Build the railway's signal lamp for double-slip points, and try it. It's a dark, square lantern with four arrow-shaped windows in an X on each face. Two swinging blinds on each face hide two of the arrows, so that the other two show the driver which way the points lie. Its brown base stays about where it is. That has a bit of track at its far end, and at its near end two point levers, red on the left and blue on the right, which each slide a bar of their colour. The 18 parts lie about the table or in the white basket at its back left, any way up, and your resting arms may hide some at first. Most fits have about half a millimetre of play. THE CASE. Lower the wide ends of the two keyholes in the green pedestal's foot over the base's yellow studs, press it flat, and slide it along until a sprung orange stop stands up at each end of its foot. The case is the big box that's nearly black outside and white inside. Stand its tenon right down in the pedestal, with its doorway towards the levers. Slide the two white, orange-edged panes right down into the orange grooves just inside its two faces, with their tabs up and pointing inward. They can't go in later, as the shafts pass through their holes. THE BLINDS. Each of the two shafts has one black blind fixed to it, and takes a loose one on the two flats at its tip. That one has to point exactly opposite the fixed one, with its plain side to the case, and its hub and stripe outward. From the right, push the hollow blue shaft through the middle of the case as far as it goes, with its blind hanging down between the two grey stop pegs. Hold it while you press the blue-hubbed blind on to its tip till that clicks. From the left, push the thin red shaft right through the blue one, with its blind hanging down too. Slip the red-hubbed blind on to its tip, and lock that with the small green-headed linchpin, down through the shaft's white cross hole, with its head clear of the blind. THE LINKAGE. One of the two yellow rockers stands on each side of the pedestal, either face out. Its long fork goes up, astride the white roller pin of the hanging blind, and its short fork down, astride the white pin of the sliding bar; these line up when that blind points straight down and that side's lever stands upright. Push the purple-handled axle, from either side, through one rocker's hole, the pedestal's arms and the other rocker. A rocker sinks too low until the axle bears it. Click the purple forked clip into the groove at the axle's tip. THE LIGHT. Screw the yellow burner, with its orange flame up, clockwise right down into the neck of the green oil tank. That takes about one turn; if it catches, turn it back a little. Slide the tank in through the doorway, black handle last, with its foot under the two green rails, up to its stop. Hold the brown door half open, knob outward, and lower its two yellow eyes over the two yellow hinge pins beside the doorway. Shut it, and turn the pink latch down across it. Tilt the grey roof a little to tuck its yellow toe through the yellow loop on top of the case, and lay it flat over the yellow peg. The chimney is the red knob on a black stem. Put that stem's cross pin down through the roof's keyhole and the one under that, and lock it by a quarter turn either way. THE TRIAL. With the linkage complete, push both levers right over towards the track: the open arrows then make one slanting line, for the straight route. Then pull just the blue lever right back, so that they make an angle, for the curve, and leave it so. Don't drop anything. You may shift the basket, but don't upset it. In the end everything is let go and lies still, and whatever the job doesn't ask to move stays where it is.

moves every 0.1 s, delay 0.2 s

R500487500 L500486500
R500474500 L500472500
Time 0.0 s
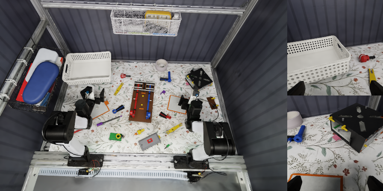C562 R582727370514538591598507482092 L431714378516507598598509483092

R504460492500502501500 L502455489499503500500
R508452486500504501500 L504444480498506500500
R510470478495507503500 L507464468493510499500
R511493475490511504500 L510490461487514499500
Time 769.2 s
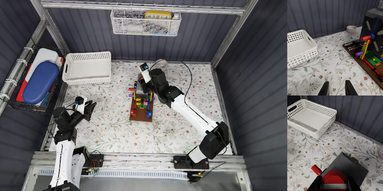C562 R504680372459551575587497549036 L437697344550524583586500448024

R505506503498528501490
R504506504498528501490
R504506503498527501490
R505506502498527501490
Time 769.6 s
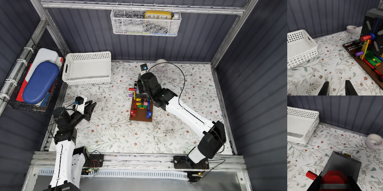C562 R504680373478551583596498527036 L437697344550524583586500448024

R506506502498527501490
R506506501498528500490
R505506501498520500490
R505506500499513501490
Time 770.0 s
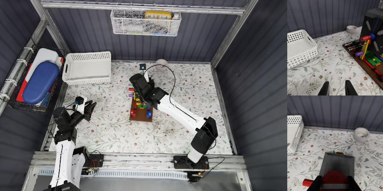C562 R504680373502551586600498499036 L437697344550524583586500448024

R505506500499506501490
R502506501499503500490
R501506501
R500506501
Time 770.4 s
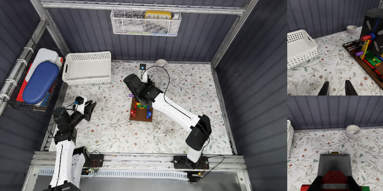C562 R505680373508551586600499491036 L437697344550524583586500448024

R500506501
R500506501
R500506501
R499505500
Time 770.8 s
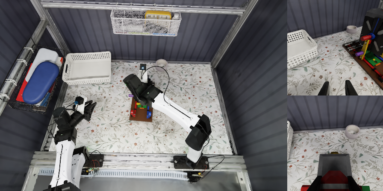C562 R506680373509550586599499490036 L437697344550524583586500448024

R499505500
R499505500
R499505500
R499502500
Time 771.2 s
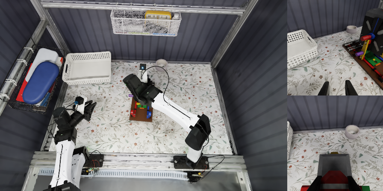C562 R505680373509550586599499490036 L437697344550524583586500448024

R500500500500500500490
R500499500500500500516
R500500500500500500516
R500500500500500500514
R499492501502500503500
R499484501504500506500
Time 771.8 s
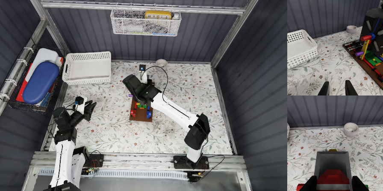C562 R506684373512553584599494490050 L437697344550524583586500448024

R499484501504500506500
R499485501504500505500
R498485501504499505500
R498485501504500505500
R499486500504500505500
R500489499503500504500
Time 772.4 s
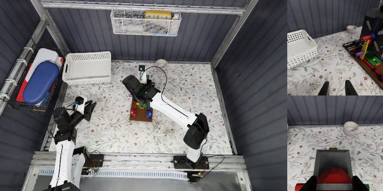C562 R506683373511552584599496490050 L437697344550524583586500448024

R501492500
R501497500
R500503500
R499504500
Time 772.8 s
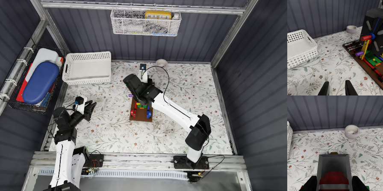C562 R506679373509550586599500490050 L437697344550524583586500448024

R500504500
R500503500
R500503500
R500503500
R500503500
R499502500
R499502500
hold
R500502500
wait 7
R499494488 L511507500499508500507
R498487475 L521513500498516501507
R499480464 L526515500498521501511
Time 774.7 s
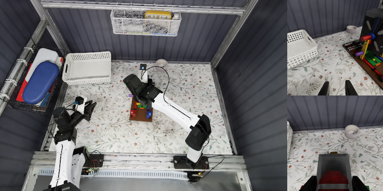C562 R506681372510551585599499490050 L438698344552524582584500447028

R501471457 L528515499498522501508
R506462456503502502500 L526508498500521501500
R515469459505496504500 L529505499502524501507
R521482463506490505500 L531504500503526501507
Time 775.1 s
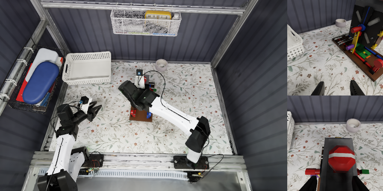C562 R502679359507554584600497494050 L445706344566530568573494432039

R525499472506483504500 L533508499501528501500
R516504482507478507500 L534511498501529501500
R504507490507473508500 L534509496501530500500
R499508494508470509500 L534512495500530499500
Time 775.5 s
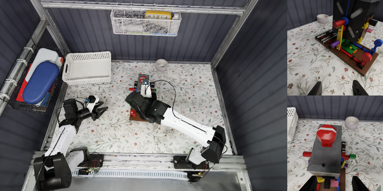C562 R511681349497553585600497505050 L453710345579533551556493417044

R496506496509468510500 L534514493498529499500
R494504495509467510500 L534514491497529498500
R492501494510466511500 L533514490496529498500
R491501494511465511500 L532514489496529498500
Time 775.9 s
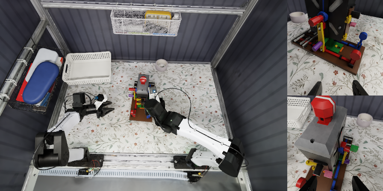C562 R517692346475552582596501529050 L463716346590535526531492405044

R492503492511464510500 L532515487495529497500
R491503491511463510500 L532515485493528497500
R491502489512462510494 L533514484493520496500
R491502487513461510494 L534511482494513496500
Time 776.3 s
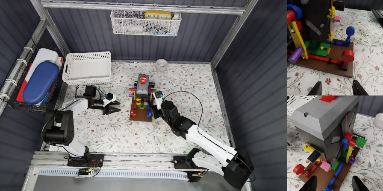C562 R521701345452548573585506552050 L473722347593537499503491400044

R492502485513461510500 L523504483494506496500
R492502484514460510500 L512501490494502496500
R493506484513460509500 L503499494494500496500
R494509483513460509500 L501498494494500497500
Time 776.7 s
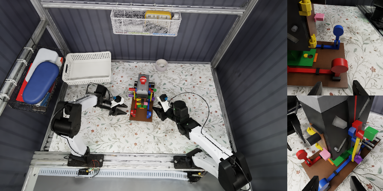C562 R525710344429542556565510576045 L482725344592537488491492401044

R496510481514460509500 L501499493493500497500
R498510480514461510500 L500499492493500497500
R496501481513469508500 L500499493493500497500
R496498483513472509500 L500500494495500498500
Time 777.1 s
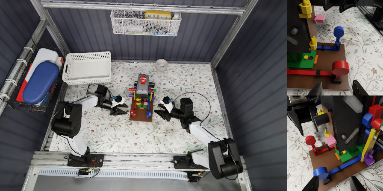C562 R527719343414537536542511590045 L482725344593536488491491401044

R497494488514474509500 L500500497496500499500
R499500490511476508500 L499502498
R500500490508481506500 L499502499
R496498488506486506500
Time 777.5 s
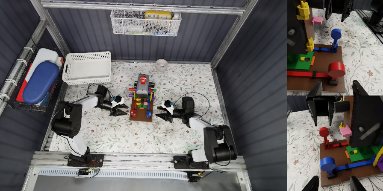C562 R528722341407532519522506597045 L482724342593534486490487401044

R494497489505490506500
R493499492504492505500
R493501493503494505500
R493501494503494504500
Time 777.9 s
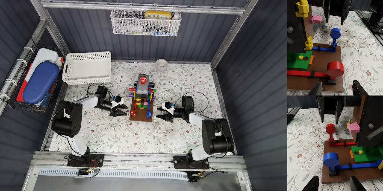C562 R527725339405530512514503599045 L482725342593534486491486401044

R492501493503494505500
R493500493502494504500
R494498493502495504500
R495495493501495504500
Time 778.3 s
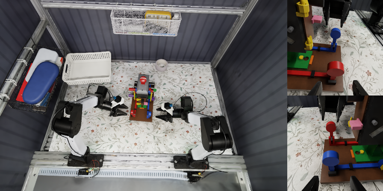C562 R526727340405530511512502599045 L482725342593534486491486401044

R496495493501496504500
R496495493501496504500
R496495493501496504500
R497496494501496504500
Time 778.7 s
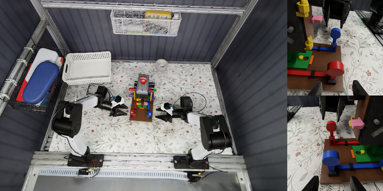C562 R526726339405529511511501599045 L482725342593534486491486401044

R498497495500497503500
R499498497
hold
hold
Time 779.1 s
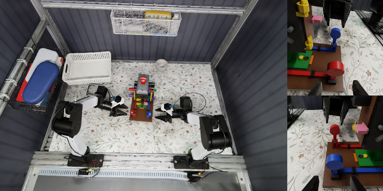C562 R525725338404526508508501600045 L482725342593534486491486401044

hold
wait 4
R490505501 L509503500
R480508502500501499500 L518506500
R472510504 L526510499
